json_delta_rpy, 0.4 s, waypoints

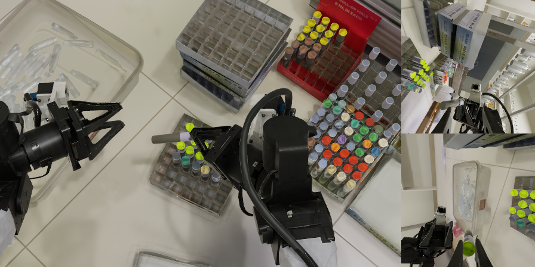R 311 2 213, 43 78 -46, -11 -46 -88, 13. L 311 140 216, 65 -74 -18, 33 6 94, 35. Camera 52 -58 970, 33 7 -94, 22 -98 0

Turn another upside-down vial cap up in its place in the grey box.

{"right": {"position": {"x": 16.6, "y": 9.7, "z": -9.3}, "rotation": {"roll": -19.5, "pitch": -11.4, "yaw": 10.0}, "grip": 0.00}, "left": {"position": {"x": 1.4, "y": 3.1, "z": -5.9}, "rotation": {"roll": -0.5, "pitch": 1.5, "yaw": 1.0}, "grip": 0.39}}
